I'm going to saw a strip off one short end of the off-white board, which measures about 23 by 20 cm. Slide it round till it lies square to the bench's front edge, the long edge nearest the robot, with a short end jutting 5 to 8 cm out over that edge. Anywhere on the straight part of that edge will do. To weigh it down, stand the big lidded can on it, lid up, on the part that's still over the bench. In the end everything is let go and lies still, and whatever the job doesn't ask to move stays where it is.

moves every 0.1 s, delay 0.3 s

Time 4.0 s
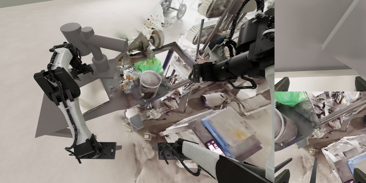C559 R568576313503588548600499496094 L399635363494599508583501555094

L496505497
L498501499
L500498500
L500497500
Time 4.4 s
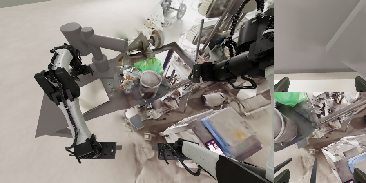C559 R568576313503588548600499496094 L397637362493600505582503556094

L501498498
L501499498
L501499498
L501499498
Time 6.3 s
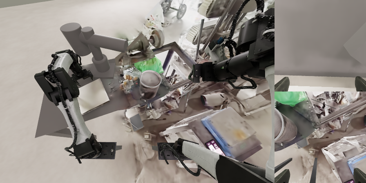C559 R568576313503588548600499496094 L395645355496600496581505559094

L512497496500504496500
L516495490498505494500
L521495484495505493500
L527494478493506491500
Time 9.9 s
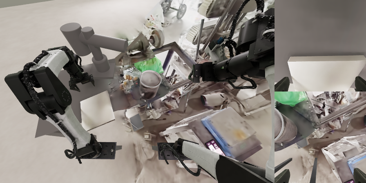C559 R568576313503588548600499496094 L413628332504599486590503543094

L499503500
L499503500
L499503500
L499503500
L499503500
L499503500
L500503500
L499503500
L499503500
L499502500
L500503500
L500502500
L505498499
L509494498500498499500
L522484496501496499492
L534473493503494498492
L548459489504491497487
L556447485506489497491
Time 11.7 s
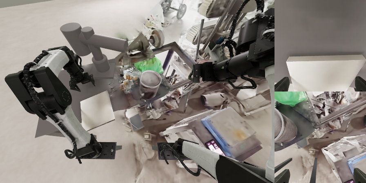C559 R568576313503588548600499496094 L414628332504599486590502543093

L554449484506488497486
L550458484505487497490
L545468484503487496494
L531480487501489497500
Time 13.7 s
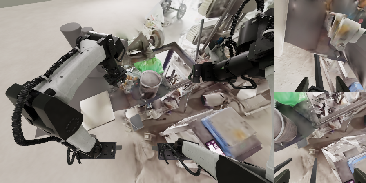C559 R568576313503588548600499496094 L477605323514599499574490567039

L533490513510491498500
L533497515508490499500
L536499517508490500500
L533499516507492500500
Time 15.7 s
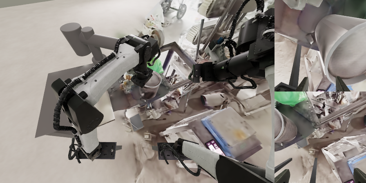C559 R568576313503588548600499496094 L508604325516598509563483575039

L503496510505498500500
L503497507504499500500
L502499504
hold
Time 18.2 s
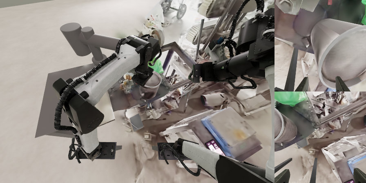C559 R568576313503588548600499496094 L509606327515598514562480576039

L504504504503500497486
L503502503502500497493
L501503501501500498488
L500504499500500499491
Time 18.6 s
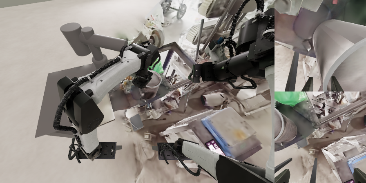C559 R568576313503588548600499496094 L509612327514598513562481576024

L499505498499500500492
L498505497499500500494
L498505497499500500495
L498506498
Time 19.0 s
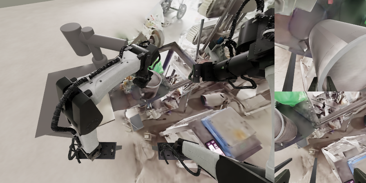C559 R568576313503588548600499496094 L510612329516597515562478575013

L498506498
L498505498
L498506498499500500492
L498506498499500500492
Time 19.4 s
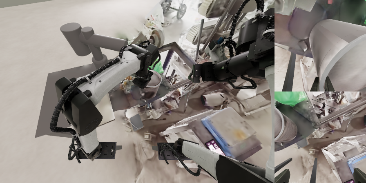C559 R568576313503588548600499496094 L510611329517597516562477575009

L498506498499500500492
L498505498
L498505498
L498503498
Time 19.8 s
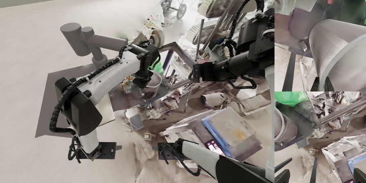C559 R568576313503588548600499496094 L510611329517597516562477575008

L498500498
L498496498
L498492498
L498486498
L499480498
L499477499
L499474499
L498475498
L498477498
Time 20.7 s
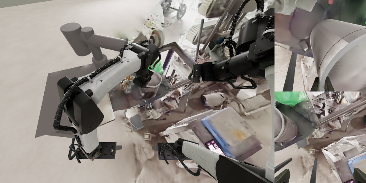C559 R568576313503588548600499496094 L510611329515598514562479575008

L499478499503500497492
L500478500503500497492
L500478500503500497492
L501478501503500497492
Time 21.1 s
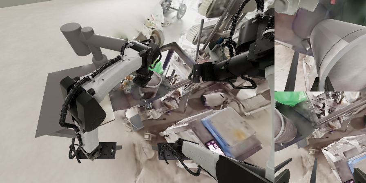C559 R568576313503588548600499496094 L509610328514598512563482576008

L502480502504500496492
L505482506505500495492
L507484509506500494492
L507485509506500494492
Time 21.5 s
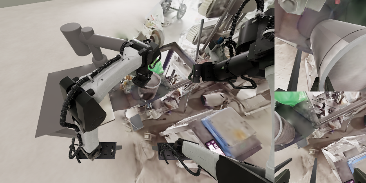C559 R568576313503588548600499496094 L508609326511599509563486576008

L506488507505500495492
L505492505504500496492
L505492504504500496492
L504492504504500496492
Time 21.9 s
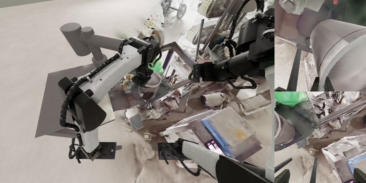C559 R568576313503588548600499496094 L508607327513599510563484576008

L503493503503500497492
L501494501502500498492
L500494499
L499495498
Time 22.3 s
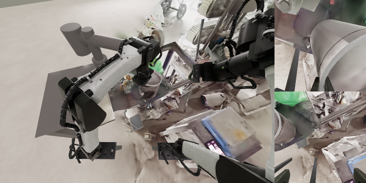C559 R568576313503588548600499496094 L509607328514598512563481576008

L499496499
L499498499
hold
L499502499
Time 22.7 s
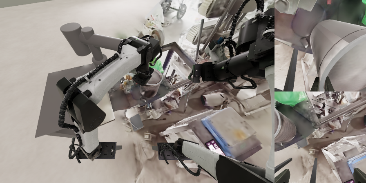C559 R568576313503588548600499496094 L510605328516598514562479575008

L499502500
L499501497
L498500493500499500492
L496496485500498500492
L494493477499496500492
L493490468499495500492
L491491462499494501492
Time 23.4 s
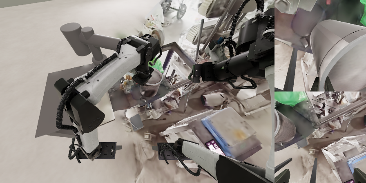C559 R568576313503588548600499496094 L509604327516598515562479575008

L484496457498492502492
L479500457498491503492
L481505471499492504492
L477508476499491505492
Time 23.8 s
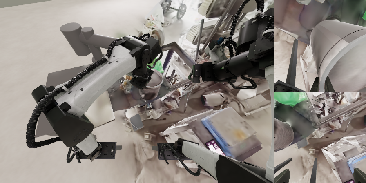C559 R568576313503588548600499496094 L508599318519597516559476577008

L473511477500490506492
L477512483500491506492
L472510482500490506492
L469508483501489505492
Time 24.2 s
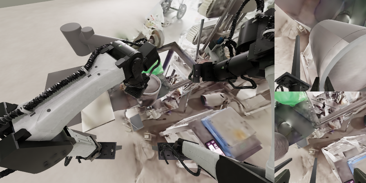C559 R568576313503588548600499496094 L502597306519597515554476581008

L473510487501491506492
L467510488500489506492
L462511491500487507492
L467513494499488507492
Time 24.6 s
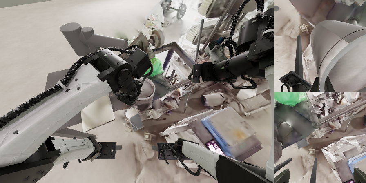C559 R568576313503588548600499496094 L494597297518597517547476585008

L461513496499486507492
L455512498499485508492
L461514500498487508492
L457512500498486509492
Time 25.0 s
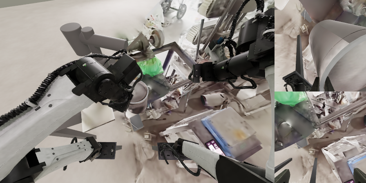C559 R568576313503588548600499496094 L486596292519596519539475589008

L455513500497486509492
L459515500496488509492
L456514499495488509492
L454514498494488509492
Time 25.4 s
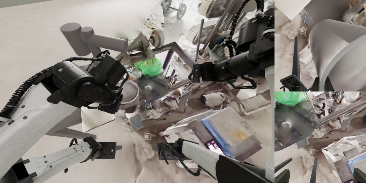C559 R568576313503588548600499496094 L477596292517596523528473592008

L457515499494490508492
L455515498494490507492
L454516498493491506492
L459516498493492506492
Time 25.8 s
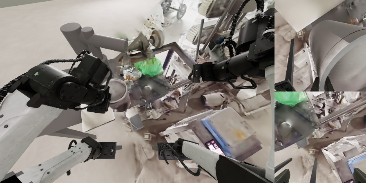C559 R568576313503588548600499496094 L464596292512596526512473595008

L459517499492492505492
L459519500492493504492
L466518500492495503492
L468519501493495503492
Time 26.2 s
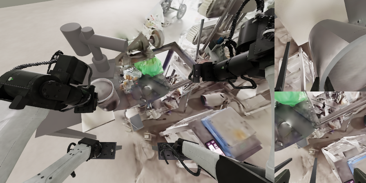C559 R568576313503588548600499496094 L451596292506596528498472596008

L473518503494497502492
L478517505494498501492
L480518507495498501492
L483519509496499501492
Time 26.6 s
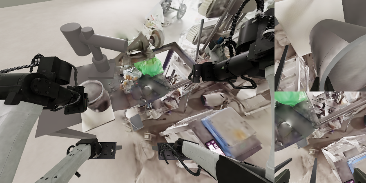C559 R568576313503588548600499496094 L439598291501597526486475596008

L486519509496500500492
L490521508495500500492
L493521508495501500492
L496522507495502499492
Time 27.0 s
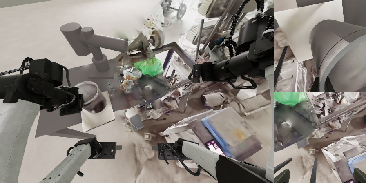C559 R568576313503588548600499496094 L433600291499597525482475595008

L496522506495501499492
L497521505495501499492
L497519504495501499492
L497517504495501499492
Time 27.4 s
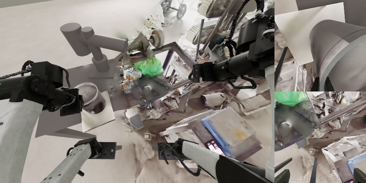C559 R568576313503588548600499496094 L432603291498597524482476595008

L498516503495501499492
L498515504495501499492
L498514504495501499492
L498513504495501499492
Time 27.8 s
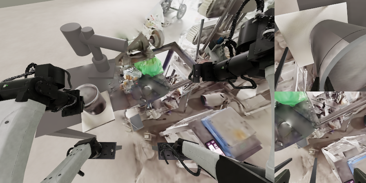C559 R568576313503588548600499496094 L432605291499597523481477596008

L498513503495501499492
L498513503495501499492
L498513504495501499492
L498512503496501499492
L499511502495501499492
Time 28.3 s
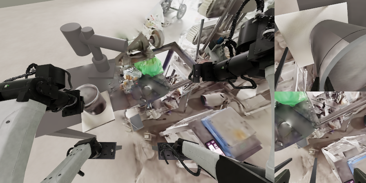C559 R568576313503588548600499496094 L432606291499597523481477596008

L500510498495501499492
L501509494494500499492
L502509494494500499492
L502509493494500499492
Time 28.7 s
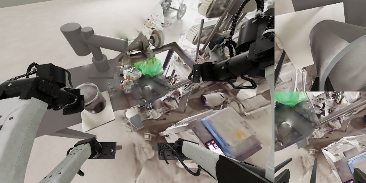C559 R568576313503588548600499496094 L431606293498597524482476595008

L502508493495500499527
L502508493495500499527
L502509492494500498521
L503507488493500498500
L503505487494500498500
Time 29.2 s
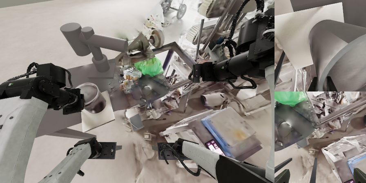C559 R568576313503588548600499496094 L431607295498597525483475595033

L503505487494500499500
L503504489494500499506
L503503489494500499506
L503493490495500499500
L502482491495500499500
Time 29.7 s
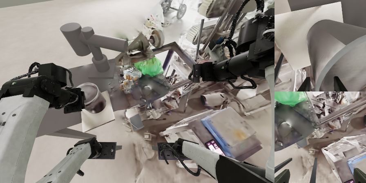C559 R568576313503588548600499496094 L431607295499597525483475595035

L496468489496500499513
L489454490499500500513
L475448486506500503535
L466448481510502505529
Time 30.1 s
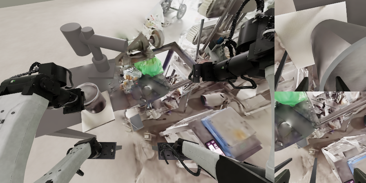C559 R568576313503588548600499496094 L431605293500598520482481597045

L469458480510503507529
L478463484511506508515
L493474492509508507508
L500481497507507505500
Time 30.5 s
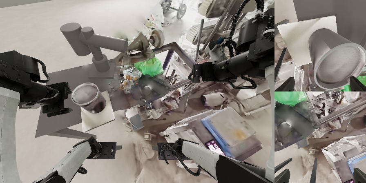C559 R568576313503588548600499496094 L419591289495596526476474593086

L503485500505505504500
L502486500505503503500
L501486501505502503500
L501486501505501503500
